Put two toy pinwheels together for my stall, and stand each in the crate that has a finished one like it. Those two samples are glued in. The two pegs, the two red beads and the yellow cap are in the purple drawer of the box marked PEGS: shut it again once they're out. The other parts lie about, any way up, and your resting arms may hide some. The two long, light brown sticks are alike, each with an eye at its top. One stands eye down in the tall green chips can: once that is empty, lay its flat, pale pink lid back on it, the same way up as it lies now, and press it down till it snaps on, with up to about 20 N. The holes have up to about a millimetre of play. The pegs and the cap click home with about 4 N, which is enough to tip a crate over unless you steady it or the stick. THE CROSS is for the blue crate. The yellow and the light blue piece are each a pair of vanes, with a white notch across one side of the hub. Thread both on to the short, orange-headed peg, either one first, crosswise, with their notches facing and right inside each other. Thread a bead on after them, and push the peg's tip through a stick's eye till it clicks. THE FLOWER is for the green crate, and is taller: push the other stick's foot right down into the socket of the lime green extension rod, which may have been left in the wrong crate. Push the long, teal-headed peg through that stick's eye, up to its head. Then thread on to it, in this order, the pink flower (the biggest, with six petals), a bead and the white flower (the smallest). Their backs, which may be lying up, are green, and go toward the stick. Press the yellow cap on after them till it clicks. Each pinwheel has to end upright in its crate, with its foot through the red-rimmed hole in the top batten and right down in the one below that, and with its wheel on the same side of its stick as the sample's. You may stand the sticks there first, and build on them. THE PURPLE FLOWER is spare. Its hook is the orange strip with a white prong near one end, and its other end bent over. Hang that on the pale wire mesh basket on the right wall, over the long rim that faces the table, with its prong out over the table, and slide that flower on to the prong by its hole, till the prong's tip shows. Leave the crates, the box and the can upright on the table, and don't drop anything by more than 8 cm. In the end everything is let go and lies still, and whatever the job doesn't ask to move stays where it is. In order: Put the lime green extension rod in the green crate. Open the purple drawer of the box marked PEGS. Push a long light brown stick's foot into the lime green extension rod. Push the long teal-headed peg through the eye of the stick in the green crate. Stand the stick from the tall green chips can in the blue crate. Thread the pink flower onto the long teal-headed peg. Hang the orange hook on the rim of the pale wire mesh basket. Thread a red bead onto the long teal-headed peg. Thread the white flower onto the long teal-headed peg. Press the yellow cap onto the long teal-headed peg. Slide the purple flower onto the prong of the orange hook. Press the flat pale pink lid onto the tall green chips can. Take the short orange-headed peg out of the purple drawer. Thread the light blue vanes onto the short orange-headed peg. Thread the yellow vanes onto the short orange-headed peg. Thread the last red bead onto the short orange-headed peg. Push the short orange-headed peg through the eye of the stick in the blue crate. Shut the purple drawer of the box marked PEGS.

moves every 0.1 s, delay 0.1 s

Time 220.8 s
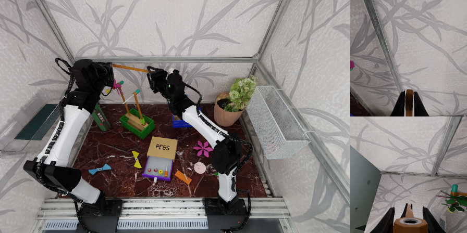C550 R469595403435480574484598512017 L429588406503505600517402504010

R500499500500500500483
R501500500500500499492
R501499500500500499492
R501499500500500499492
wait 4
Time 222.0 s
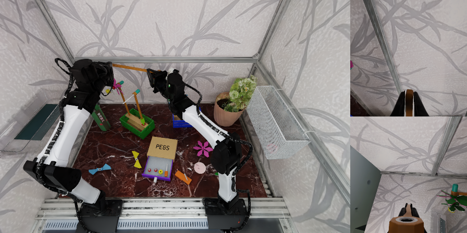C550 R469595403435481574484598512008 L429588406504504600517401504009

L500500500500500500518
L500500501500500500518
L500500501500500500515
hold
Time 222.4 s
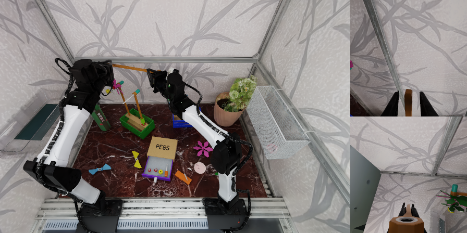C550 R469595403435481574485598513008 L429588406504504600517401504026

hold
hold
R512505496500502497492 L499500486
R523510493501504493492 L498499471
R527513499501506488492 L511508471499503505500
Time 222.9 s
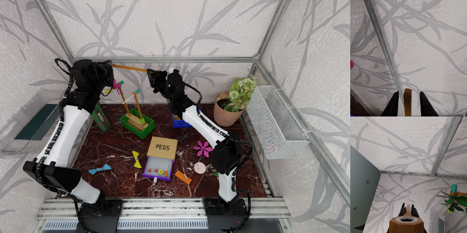C550 R470597402435483574487598512008 L429589403504506600517402505026

R528508509503508484492 L523512478499507509500
R524508517503508483492 L528516490500508510500
R519513519501507482492 L531527504498509512500
R516513520501506482492 L533532511498509513500
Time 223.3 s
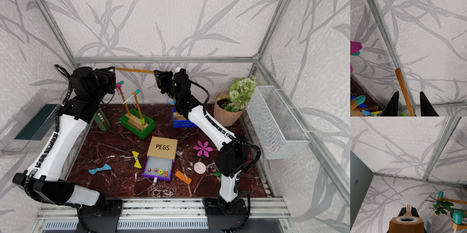C550 R479597405439489578502599516008 L437593396512508599526403505026

R514518523500506481492 L536529513499510514500
R508522520498505485492 L527521512500508510500
R508528521497505484492 L527524514500508510500
R509529522496504483492 L530528513500509511500
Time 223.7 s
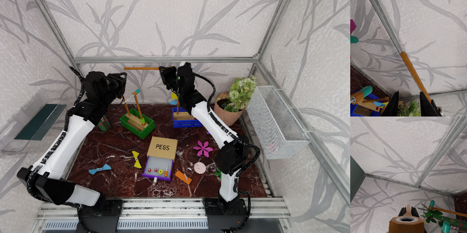C550 R483598409442495581516597518008 L446599397521511597537407503026

R514526525497505481492 L536532513500510512500
R513521521498505485492 L531528512500509510500
R513524519497504484492 L530528511500509510500
R513526519497504483492 L531528510501509510500
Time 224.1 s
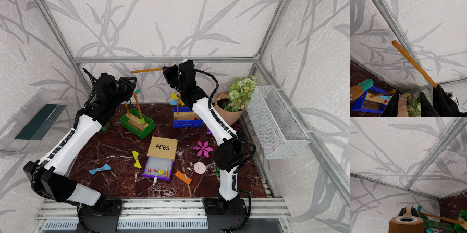C550 R487600414445503584531594517008 L455607398529515594547412499026

R516526522497504482492 L535531509501510512500
R514525519497504485492 L531528508501509510500
R515527518496503484492 L530531508501509510500
R515528517496503483492 L530531506502510510500
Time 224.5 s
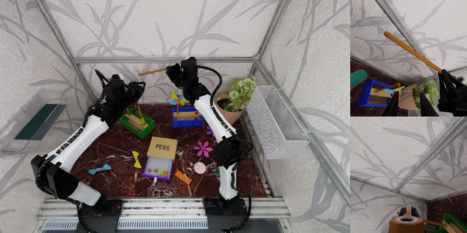C550 R492603419449511585544588515008 L465614398537518591555417494026

R519528519496503481492 L536534505502511511500
R516527516496503485492 L530529505501509509500
R517529515495503484492 L530530504502509509500
R518531514494503483492 L530531502502510510500
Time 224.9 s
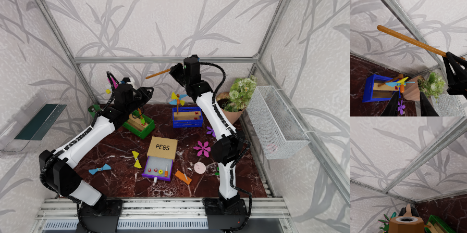C550 R497607422453519586557581513008 L474622397545521587562422487026

R521530516495503482492 L535535501503511511500
R519528514495503485492 L530531501502510509500
R521531513494503484492 L530533500502510509506
R521532512494502483492 L530533499503510510506
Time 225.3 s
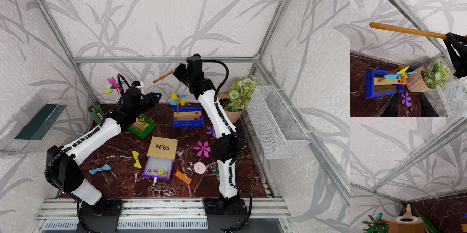C550 R503610425458527587568573511008 L483630395552524582567429478029

R524533513494502481492 L535535497503512511500
R520530511494502485492 L529530498502510509500
R521531510494502484492 L528533497502510509500
R522533508493502483492 L528534496503510509500
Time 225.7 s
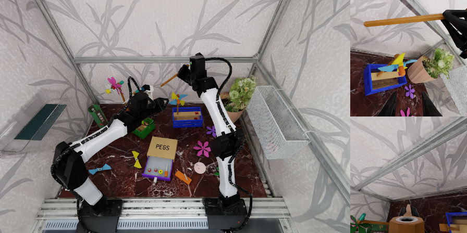C550 R509615427463534586578562508008 L492637393559527576570436469032

R526535508493502481492 L533537494503512511500
R521530508494502485492 L528532496502509509500
R522532507493501485492 L527533495502510509505
R523533506493501484492 L528532494503510509505
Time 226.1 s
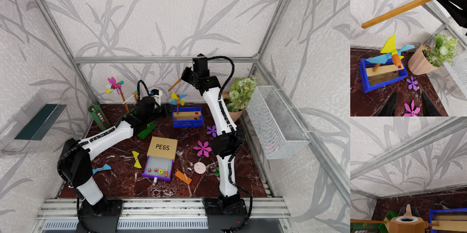C550 R516620428469542585586551506008 L500645390564532570572443460034

R527535505492501482492 L532536492504512511500
R530538504491501480492 L537542489503513512500
R530539503491501479492 L537542489503514513500
R529540502491501479492 L534538490504513512500
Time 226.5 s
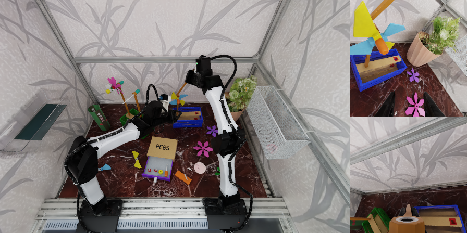C550 R524625428477551583593536504008 L510655385569538562572453449036

R529541501490500479492 L534533491504513512500
R530544499489500479492 L535531491505514512500
R529541498489500480492 L534529491504513512500
R529547496489500481492 L534534490503513514506
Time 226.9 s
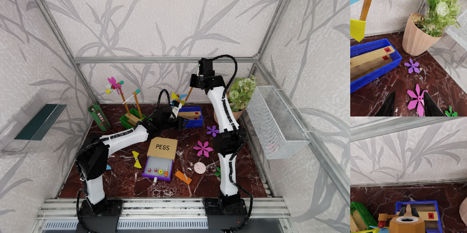C550 R532634428486560579598518504008 L520663381573543554568463437036

R528546494490499482492 L533539489502513516506
R525541493491499484492 L530538491501512515500
R518515497498500490492 L530540490501513517500
R511494500504500494492 L530542490500513519500
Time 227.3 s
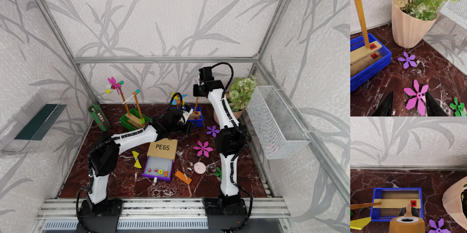C550 R538651425495573569600503504009 L530671377573551546563474427042

R506486500505501497492 L524537492500511517500
R505487499504501499492 L523542488499511519500
R505490499503502500492 L521547486499512522500
R504491499503502500492 L516542490499509518500
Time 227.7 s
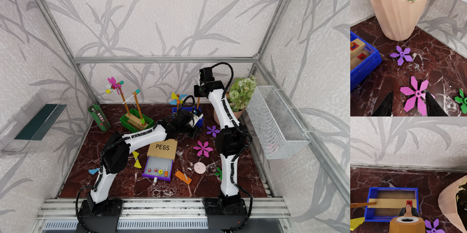C550 R539650426496571570600501505009 L540677374571560538556485419042

R504492499503502500492 L513549486499510520500
R503495500 L509552484498510521500
R502499500 L509547488499509519500
R501503501 L505548488499508517500
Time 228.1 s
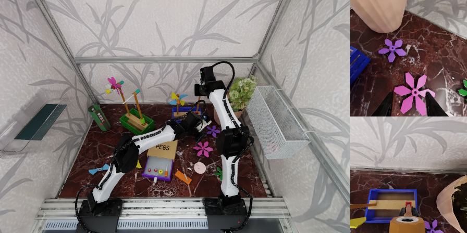C550 R540646425497568573600500504009 L546685370566569531547494412042

R501505500 L499546489498506514500
R500504500 L498542493498504512500
R500503500 L499537496499502510500
L500532497499502508500
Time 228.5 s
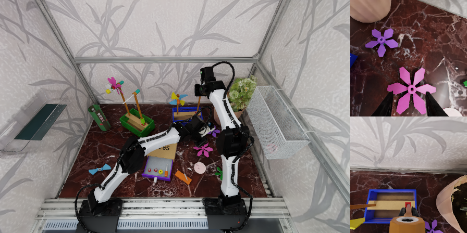C550 R540647425497569572600500504009 L547693367560575526542498409042

L500529497499501507500
L500527497499501506500
L500527498499501506500
L500527498499501506500
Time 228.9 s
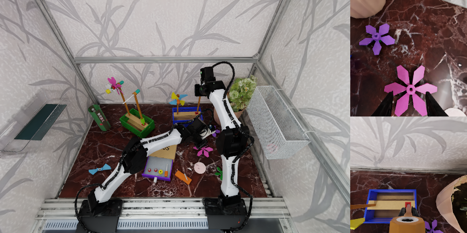C550 R540647425497569572600500504009 L547696365559577525540499408042

L500528498499501506500
L499525499499500505500
L499522499499499505500
L498520500499499504500
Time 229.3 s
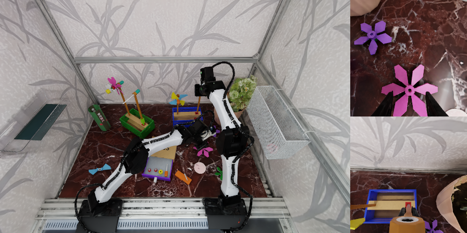C550 R540647425497569572600500504009 L548698365558578524538500407042

L498519501499499504500
L498520501498499504500
L498520501498499504500
L498518500498499504500
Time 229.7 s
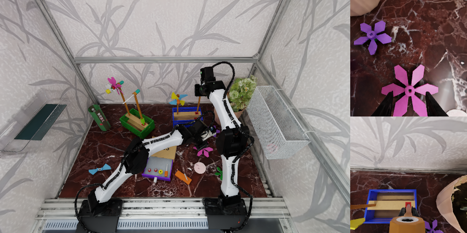C550 R540647425497569572600500504009 L548700365557579524538501407042

L497512499499499503500
L499503500
L501497501
L501496500
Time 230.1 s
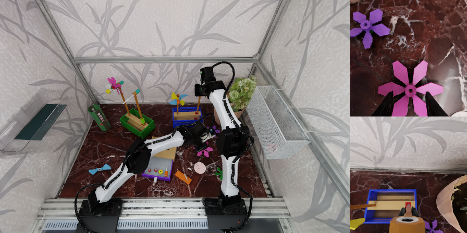C550 R540647425497569572600500504009 L547704365554581523538501408042

L501496500
L501497500
L501497500
L501497500
L501497500
L501497501
L501497501
L501497501
L501497501
L501497501
L501497501
L501497501
L500497501
L501497500
R498504502498500500492 L501504500499500500500
R497506503498499499492 L501510500
R497508504497499499492 L501515499499500502500
R497512502496499499492 L500517499
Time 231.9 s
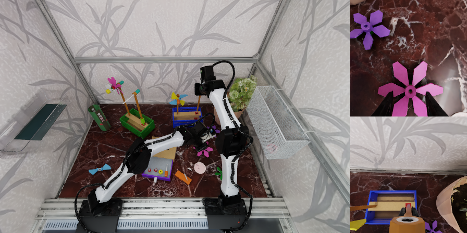C550 R540646426497569573600500504009 L547704365555580524538501408042

R497514501496499499492 L500520499498500503500
R498515499497499499492 L499524498498500503500
R498514499 L499525498497500503500
R498513499 L498527498497499504500
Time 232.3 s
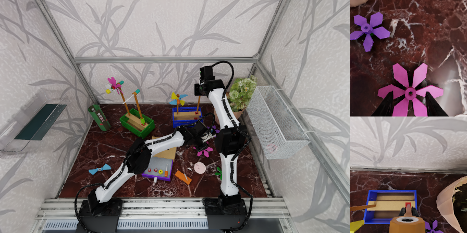C550 R540650426497571570600500504009 L548704365555580524538501408042

R498504500 L497529498497499504500
R497497501 L497529498497499504500
R497497501 L498524497498500504500
R497497501 L498521497498500503500
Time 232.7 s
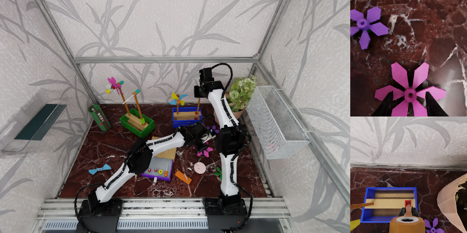C550 R540652426498572569600500504009 L548707365554581523539501408042

R498497501 L498520497498500503500
R498497500 L498520498498500503500
R498497499 L497520498498500503500
R499495499 L497520497498500503500
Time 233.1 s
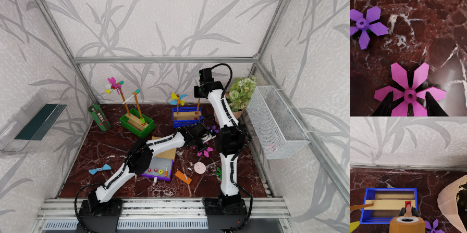C550 R540653427497572569600500504009 L548707365554581524539501408042

R500494498 L497517497498500503500
R501494498 L497512498
R500494498 L498507498
R500495498 L498504499
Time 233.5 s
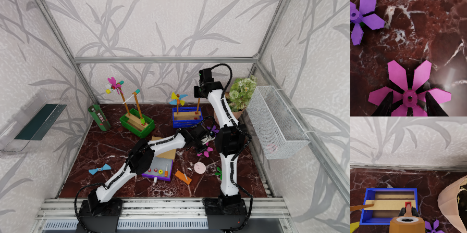C550 R540652427497571570600500504009 L548711365552582522539500408042

R500498499 L498502499
L499501499
L499501499
hold
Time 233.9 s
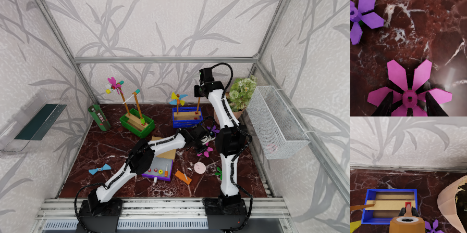C550 R540651426497571570600500504009 L548712364552582522539500408042

hold
R501502500
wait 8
R499502499 L500501500
R498503499501500500492 L500502500
R498504500
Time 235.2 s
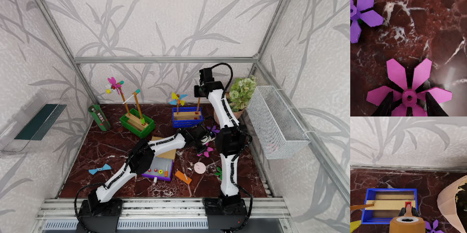C550 R540652426497572570600500504009 L547712364552583522539500408042

R499501501
R499500504503501500492 L500502500500500500460
R498500507505501501492 L500502500500500500460
R499503507505501501492 L500494500501500499479
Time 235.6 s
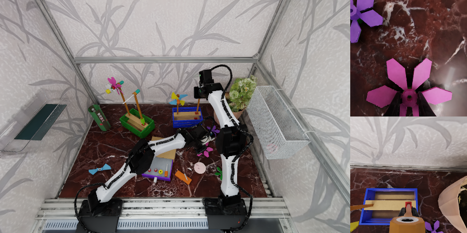C550 R539654427497571570600500504009 L547712364552583522539500408019

R499504506505501501492 L500486500501500498481
R499503506506501501492 L500479500502500497481
R500503505506501501492 L499472500502500497481
R500503505506501501492 L499472500502500497490
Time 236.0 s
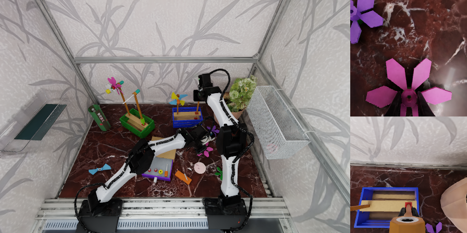C550 R539661427497571570600500504009 L547712364552582522539500408019

R499504505505501501492 L499473500502500497490
R499505505505501501492 L499473500502500497490
R500504505505501501492 L500473500502500497490
R500499505505501501492 L501473501502500497490
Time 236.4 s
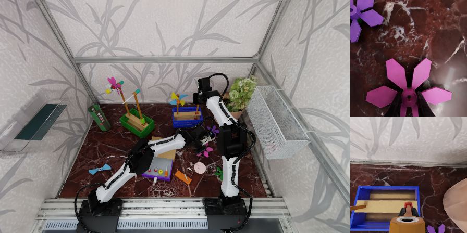C550 R539667427497571570600500505009 L547712364552582522539500408019

R500496504505501500492 L501473501502500497490
R500495503504501500492 L502474501502500497490
R500497501503501500492 L502476502502500497490
R500498501 L502484502502500497490
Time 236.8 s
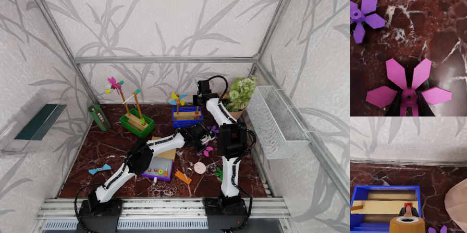C550 R539669427497571570600500505009 L547707364553581523539501408020

R501499500502501500492 L502494501
R501500499
R501500499500501500492 L501505501
R500500500 L501505500
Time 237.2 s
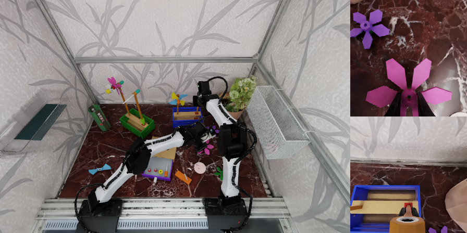C550 R539670426497571571600500505009 L547704364554580524539501408020

L501505500
L501505501
L501504500
L500504500
L500505500
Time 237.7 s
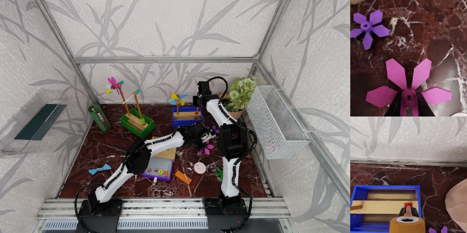C550 R539670426497571571600500505009 L547704364555580524539501408020

L500504500
L500503500
L500503500
L500503500
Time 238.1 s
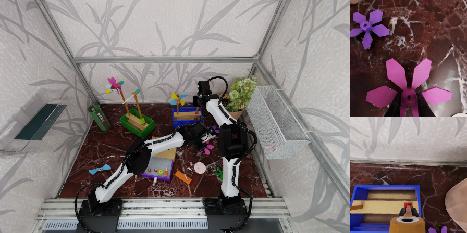C550 R539669426497571571600500504009 L547704364555580524539501408020

R501502500 L500503500
R501503500 L500503500
R501503501 L500503500
R501503501 L500503500
R500503500 L500503500
R501502500 L500503500
R500502500 L500502500
R500502500 L500502500
R501502500 L500502500
R500502500 L500502500
R500502500
R500502500
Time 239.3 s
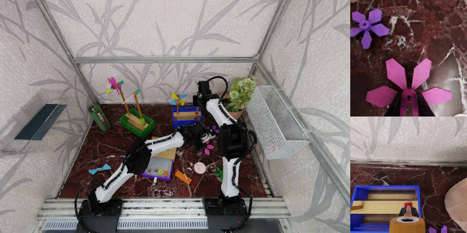C550 R540669426497571571600500504009 L547705364554580524539501408020

R500502500
R500502500
R500502500
R500502500500500499518 L493486505499496497490
R500502500500500499518 L487474511498492494490
R500502500500500500515 L481462515498489491490
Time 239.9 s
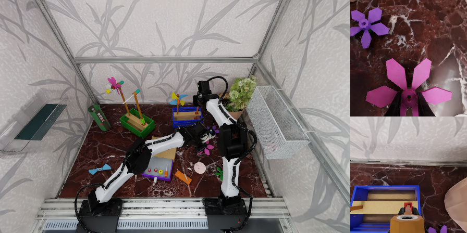C550 R540669426498570571600499503025 L547706364554581524541500409020

R498502500 L483455515500490490490
R498502500 L481439520502488486490
R498502500 L481432522502487483490
R498502500 L476433519501486483490
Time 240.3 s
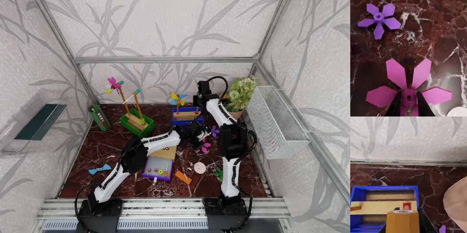C550 R540669426499570571600499503025 L541699367555579527550495414020

R498502500 L482444516501489486490
R498501500 L479447514501489486490
R498500501 L476449512500489485490
L469449510499488485490
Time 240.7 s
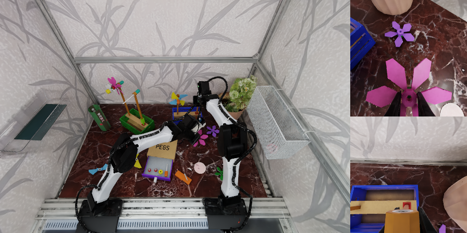C550 R540670426499571570600499503025 L535689371559573533559489420020

L477451511500490486490
R500496492 L477447511501489484490
R501493483 L474448508501489484490
R501488475 L466450504500488483490
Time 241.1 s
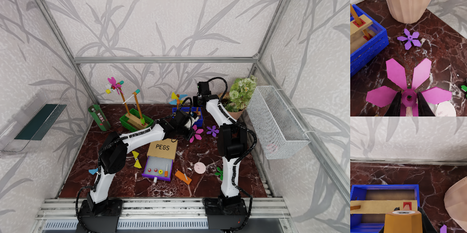C550 R540674425499573568600499503025 L527680373562568539566481427020

R500475480504500500500 L474456506501491486490
R497464478506497501500 L473453506502490484490
R496467473505494500500 L472454504502490484490
R497475466503492499500 L464456500500488483490
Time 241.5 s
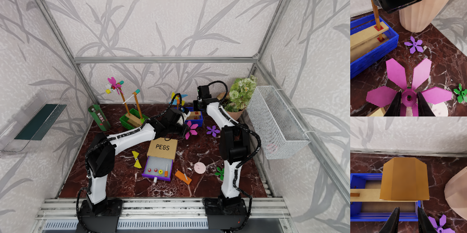C550 R540673417498574567600499505025 L519672374564562545571473435020

R494483466501488498500 L460451501501487482490
R491489468501484497500 L459449501502487480490
R490492472500483497500 L460452500502487480490
R489496472500481497500 L460457497502487480490
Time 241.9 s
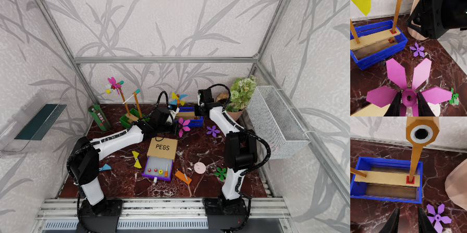C550 R539675407492577563599497516026 L507663374565554553575462446020

R488496473500480498500 L459460495501487480490
R489495473501480498500 L461463494501488481490
R489494473502480499500 L459464493502488480490
R489495473502479499500 L458465492503487480490
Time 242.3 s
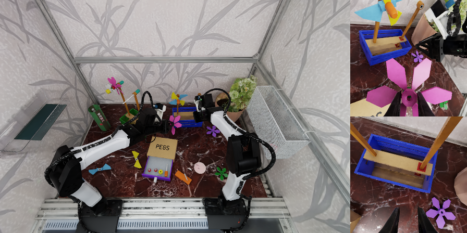C550 R536679399482580557594497534026 L495656372565546560575450457020

R490494475502480499500 L461470491503488481490
R489495474503479500500 L461470491503488480490
R488497471503478500500 L459471491503487479490
R490496474503480500500 L462475492503488482490
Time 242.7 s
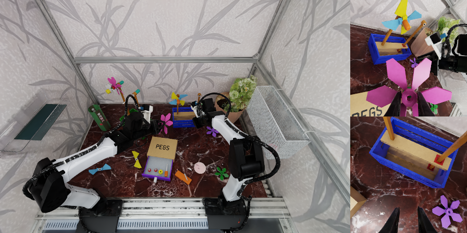C550 R533683390473582551586497551026 L484651368564536567571438466020

R490496473503479501500 L460475491503487481490
R489497470503477502500 L458476490504485479490
R491497473503481502500 L464482491503487483490
R491498470503479502500 L462481492503486481490
